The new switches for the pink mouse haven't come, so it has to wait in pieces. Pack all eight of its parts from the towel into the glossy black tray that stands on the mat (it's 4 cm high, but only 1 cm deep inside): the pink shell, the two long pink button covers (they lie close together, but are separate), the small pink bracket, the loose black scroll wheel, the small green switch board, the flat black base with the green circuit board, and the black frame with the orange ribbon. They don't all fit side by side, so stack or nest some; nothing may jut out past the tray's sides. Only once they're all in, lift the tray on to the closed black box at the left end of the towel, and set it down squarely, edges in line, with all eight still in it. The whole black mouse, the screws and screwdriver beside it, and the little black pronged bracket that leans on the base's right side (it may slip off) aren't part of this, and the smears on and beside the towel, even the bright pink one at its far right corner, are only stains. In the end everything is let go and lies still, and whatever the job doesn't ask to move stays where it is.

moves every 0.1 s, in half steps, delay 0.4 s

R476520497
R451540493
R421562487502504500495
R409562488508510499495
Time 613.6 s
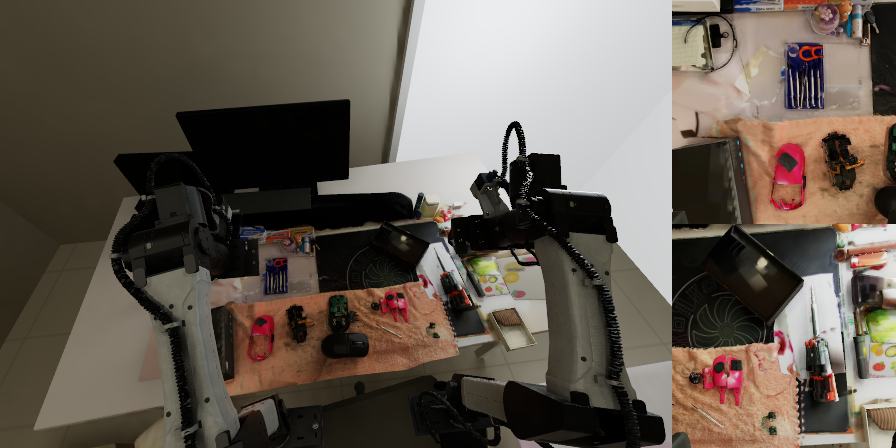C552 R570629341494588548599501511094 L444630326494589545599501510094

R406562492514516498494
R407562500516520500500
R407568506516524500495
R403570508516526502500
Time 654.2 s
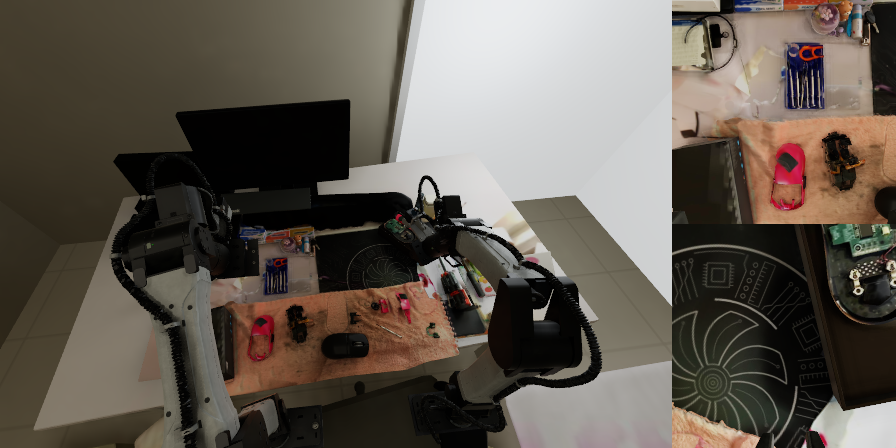C552 R551682359475590537587504549016 L444630326494589545599501510094

R493514413516548498504
R493520413516550498500
R502528444516548500500
R511530475516546500500
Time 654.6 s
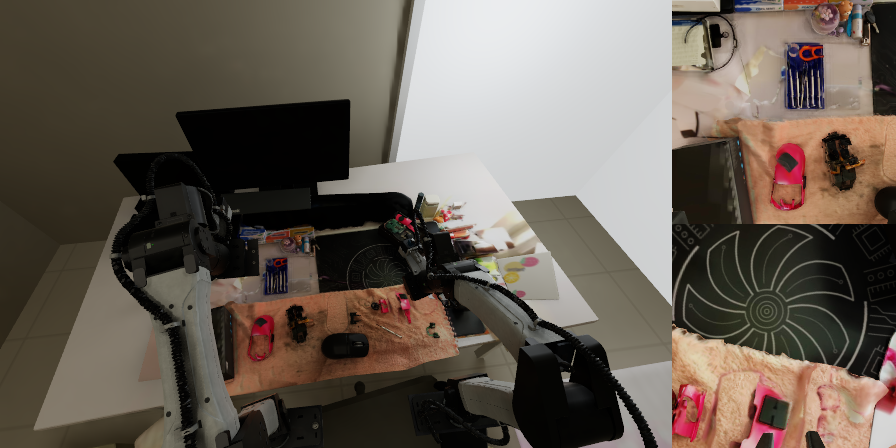C552 R546689338481590539592503539016 L444630326494589545599501510094

R519512510516540500500
R515490528518530500500
R508476533520520502500
R507476529516516502500
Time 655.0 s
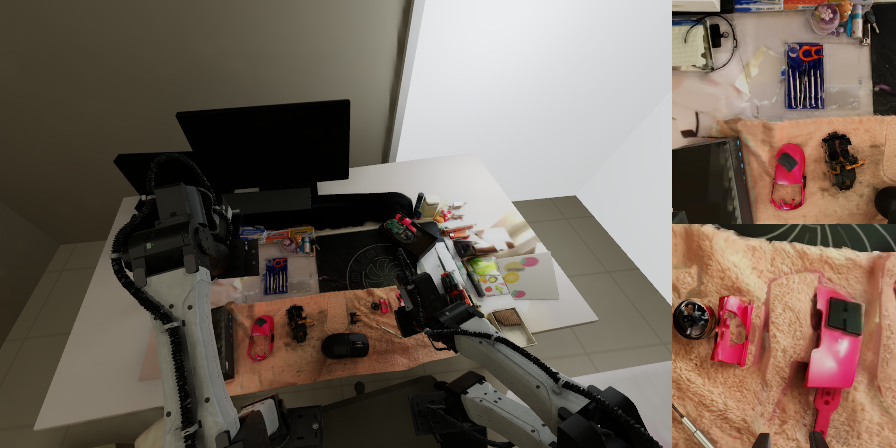C552 R543697321488591540596501528018 L444630326494589545599501510094

R507480525514514500500
R508480523514512500500
R506482519512510499500
R502484514510506499500
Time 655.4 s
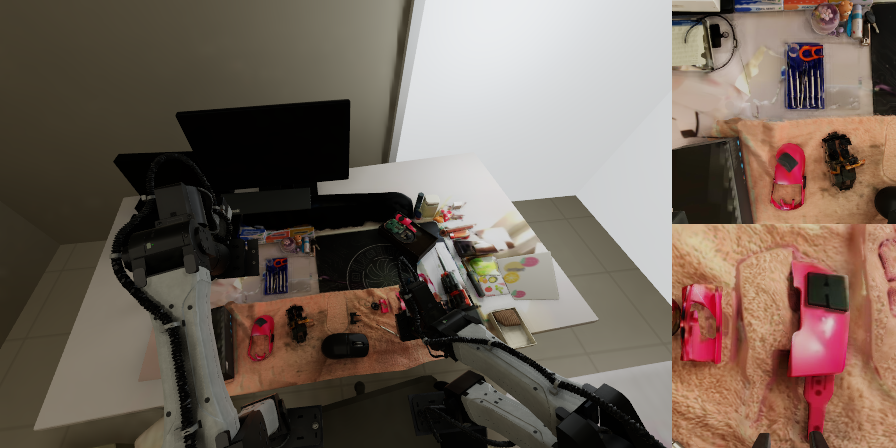C552 R544698322490590543598501520018 L444630326494589545599501510094

R501486510506504501500
R497490508
R497492506
R496492504
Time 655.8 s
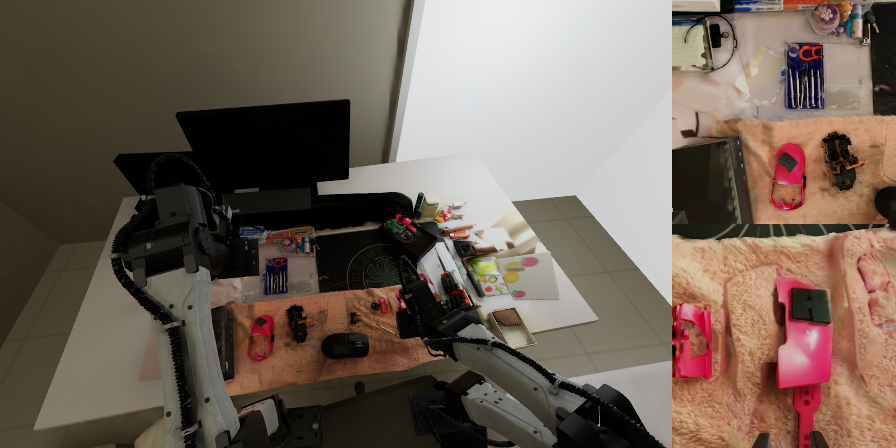C552 R546697324494588547599499515018 L444630326494589545599501510094

R496494504
R496494504
R496494504
R498494504
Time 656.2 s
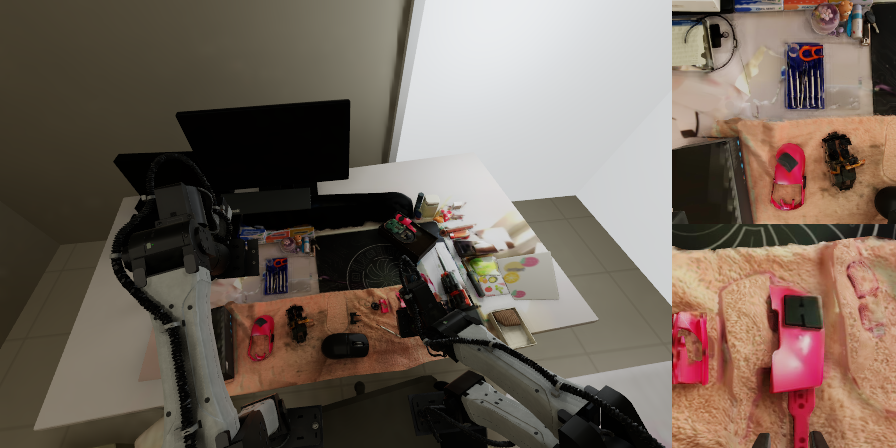C552 R546697325494587548599499514018 L444630326494589545599501510094

R498496502
R498498500
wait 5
R509506495500496500500
R517510494498494498500
R515510492498494498500
R511518489496494498500
R506530485494494497500
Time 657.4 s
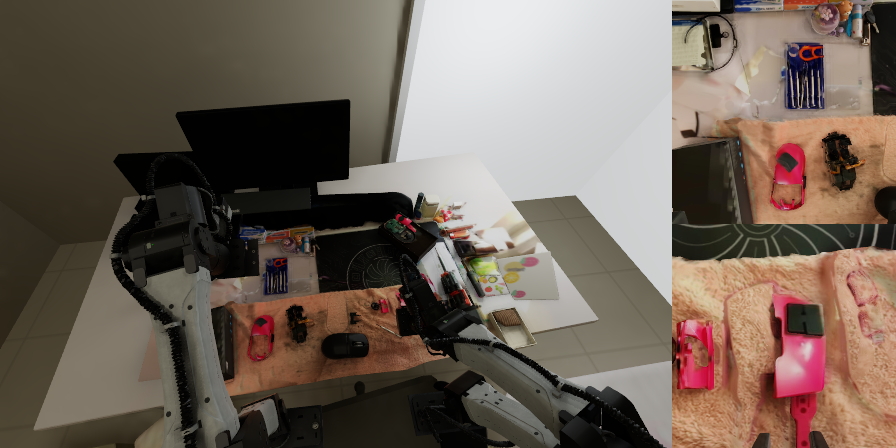C552 R545696325494587549599499514018 L444630326494589545599501510094

R506542485492494497500
R506550485492496499500
R506554485492496497500
R505550487494496499500
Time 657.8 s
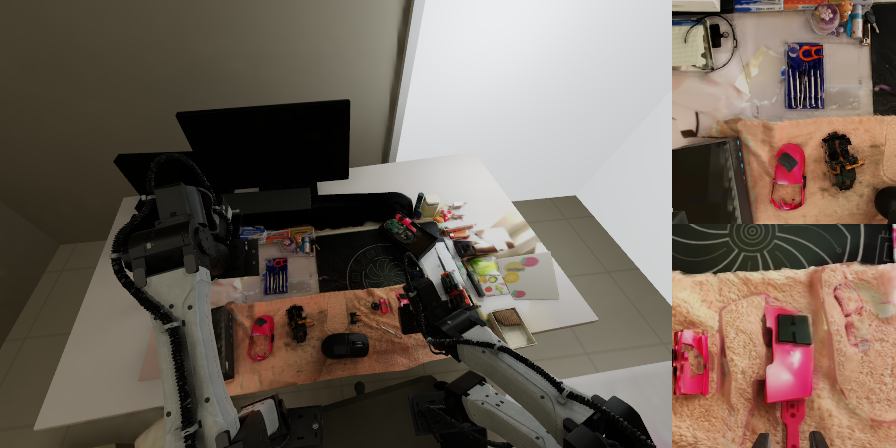C552 R547694326494585552599499514018 L444630326494589545599501510094

R503542488494496499500
R503534488494496499500
R503530488494496499500
R506530485494496497500
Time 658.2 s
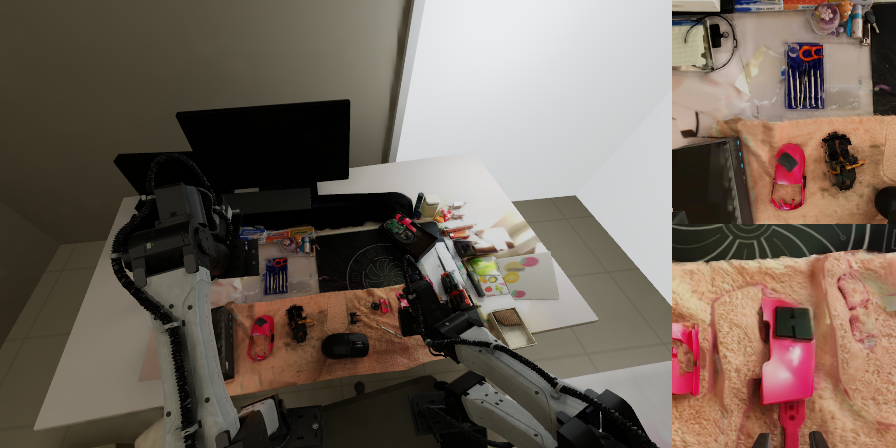C552 R547698326494586551599499514018 L444630326494589545599501510094

R506530483492496497500
R506532481492496497500
R506530481492494497500
R506526485492496497500
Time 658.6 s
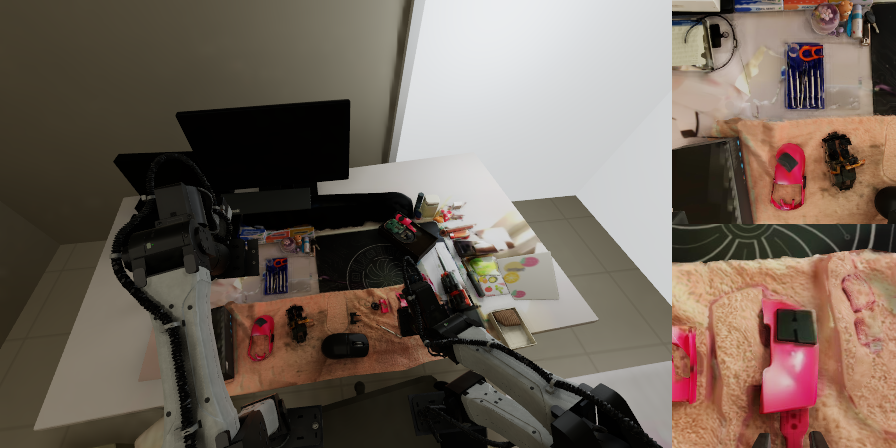C552 R547699327493585552599499514019 L444630326494589545599501510094

R503514492
R503510494
R503510490
R503510490
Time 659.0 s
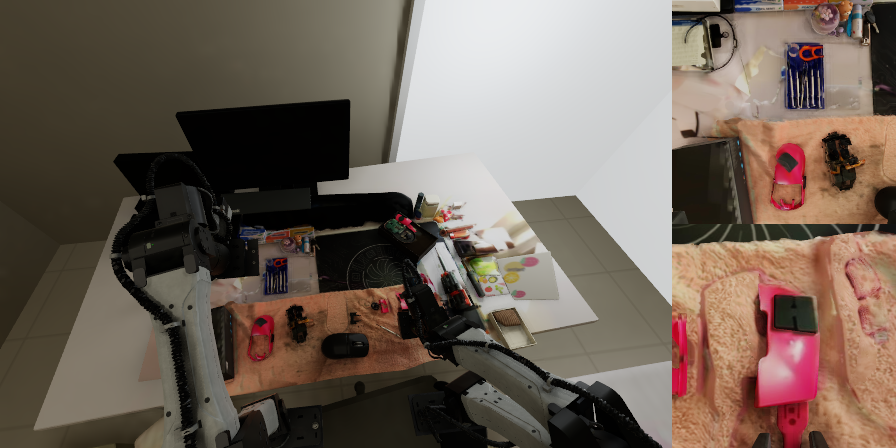C552 R547701325493586550599499515019 L444630326494589545599501510094

R505508490
R505508490494500499481
R503508490496500500481
R505508488494500497490
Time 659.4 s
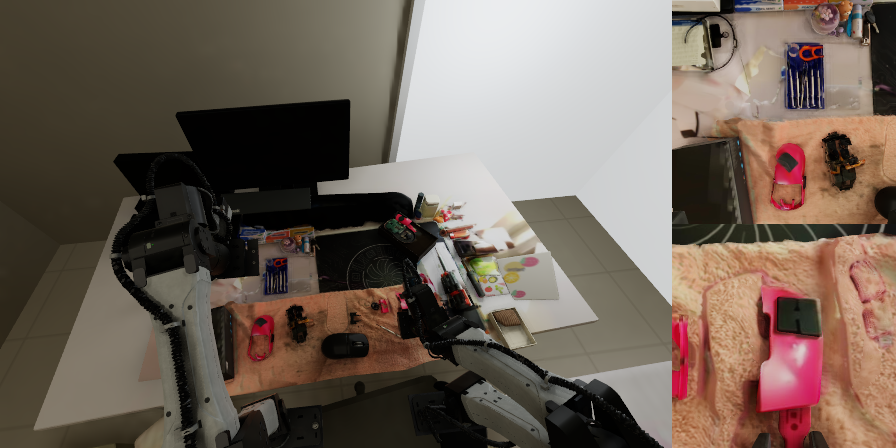C552 R547701326493586551599499516019 L444630326494589545599501510094

R507508491496500498490
R507508491496500498490
R507508491
R507508489
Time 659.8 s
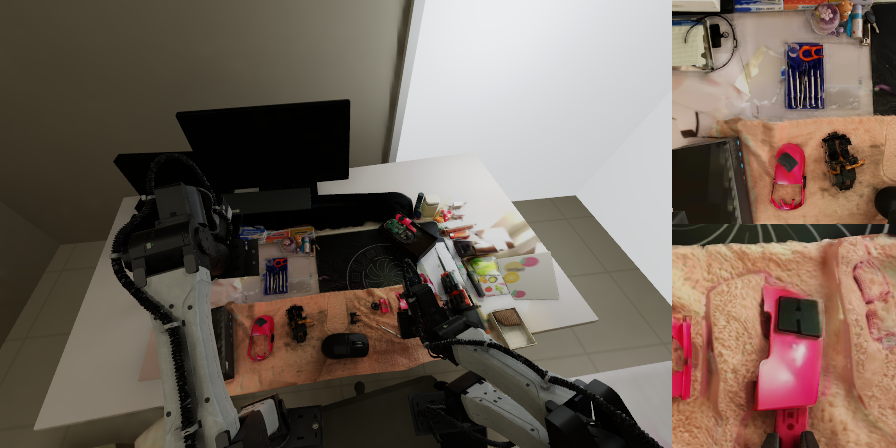C552 R547701326492586551599500517011 L444630326494589545599501510094

R507508489
R507508489494502497490
R507508489494502497490
R507508489494502497490
R507508489494502497490
R507508489494502497490
R507488489494502497490
R509466489494502497490
R511440495496500498490
R510416503
R510388535502488500490
R513370562506478501490
R523386589506470501490
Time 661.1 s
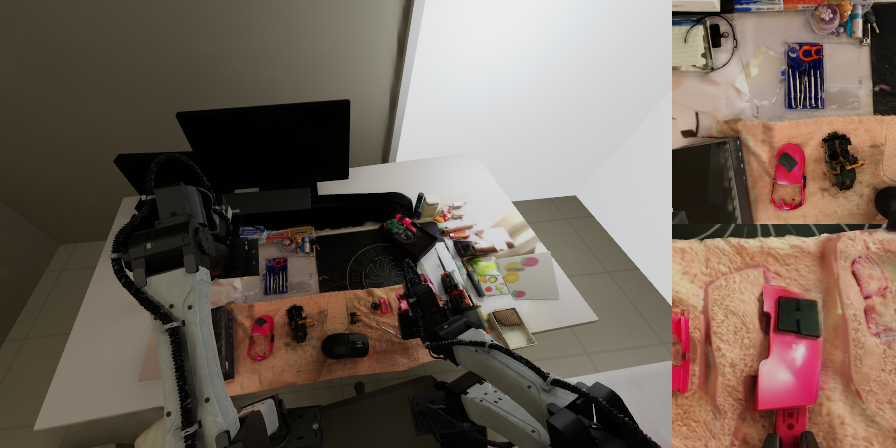C552 R548700324493587548599499516011 L444630326494589545599501510094

R523418601504462500490
R523454603502458500490
R518466609506456503490
R516462616512456503490
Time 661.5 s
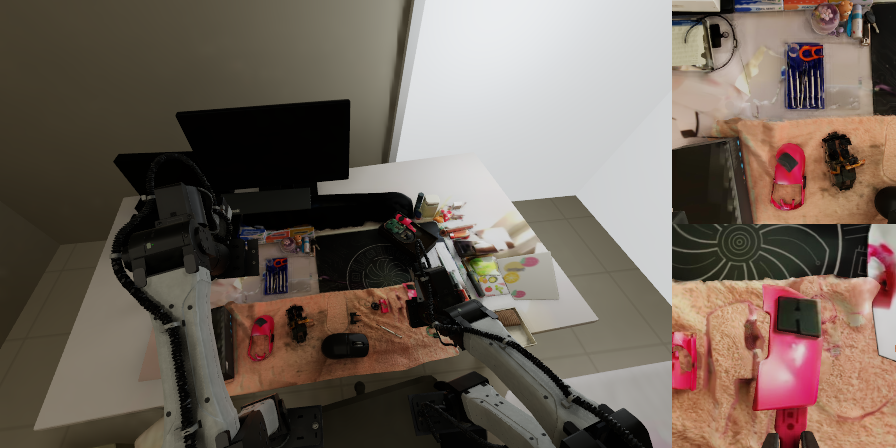C552 R552685332492587548598499519011 L444630326494589545599501510094

R516454628518456504490
R520452635520458504490
R522456635520460504490
R522458631518462504490
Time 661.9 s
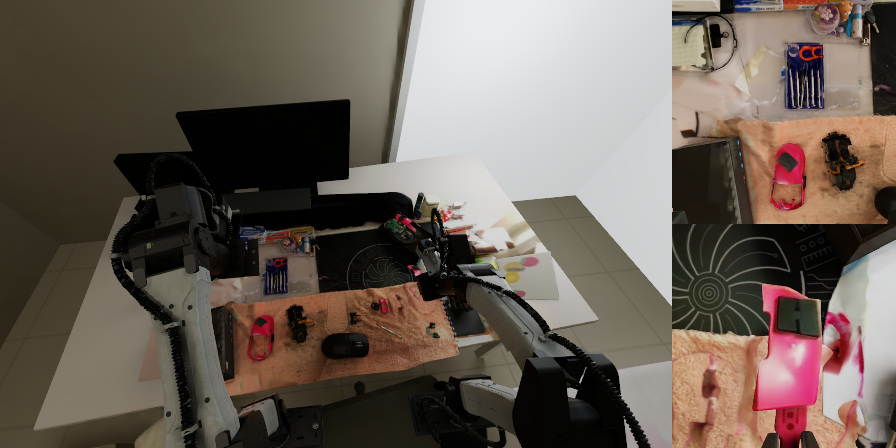C552 R559686345485591539594502533011 L444630326494589545599501510094

R523464623516462504490
R524476615512464503490
R525490607510464503490
R517506586508468503490
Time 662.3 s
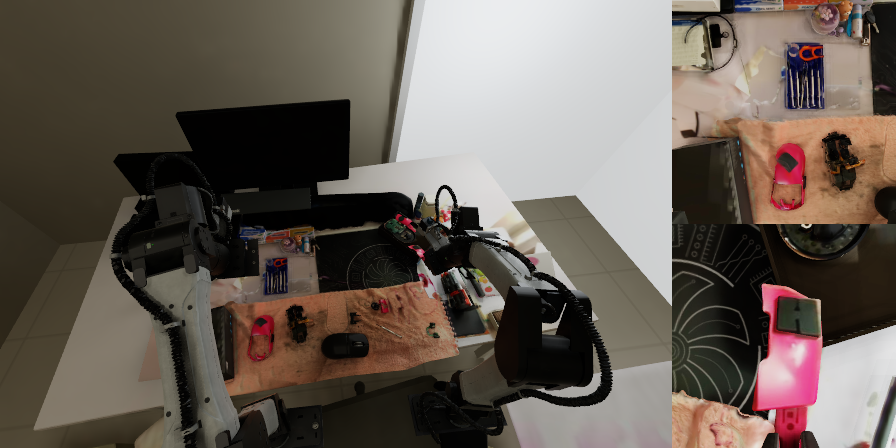C552 R564685365477589539588502548011 L444630326494589545599501510094

R511516568506470503490
R500504540504480504490
R495486526506486505490
R494472517508492503490
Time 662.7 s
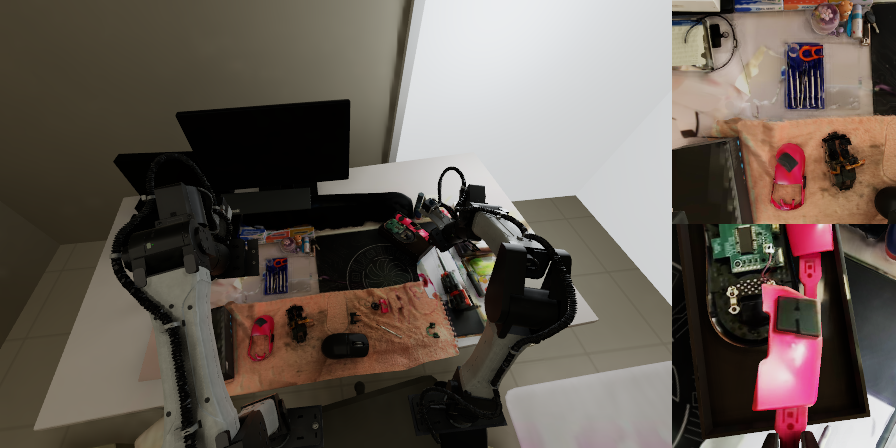C552 R570687382471588538579500561011 L444630326494589545599501510094

R494468517508496503490
R496468518508496503490
R496468518508498503490
R496472516506498503490
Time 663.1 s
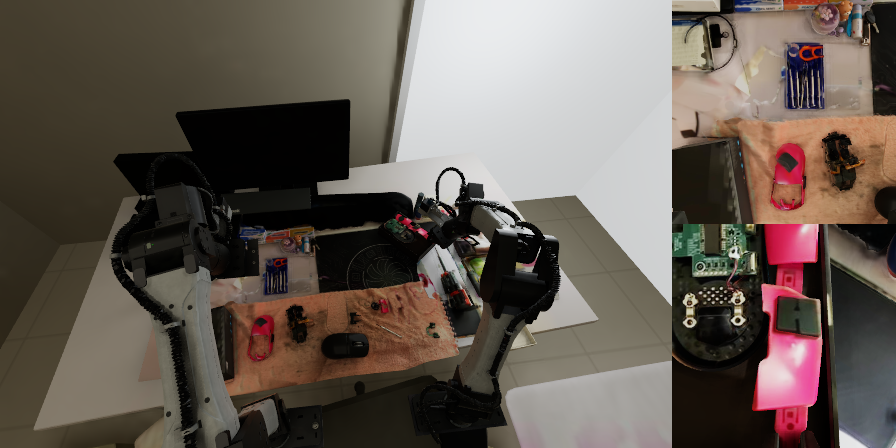C552 R570692385468588534574501567011 L444630326494589545599501510094

R497482510
R498492504
hold
hold
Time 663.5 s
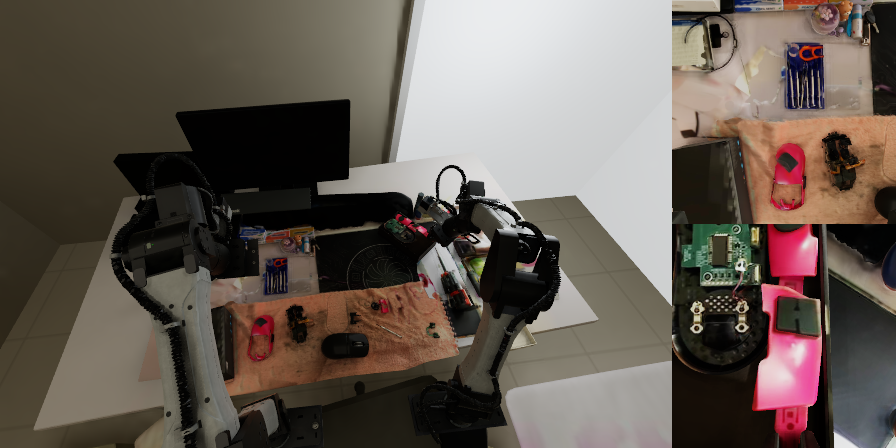C552 R570689387467587536574500568011 L444630326494589545599501510094

hold
hold
hold
R500514500
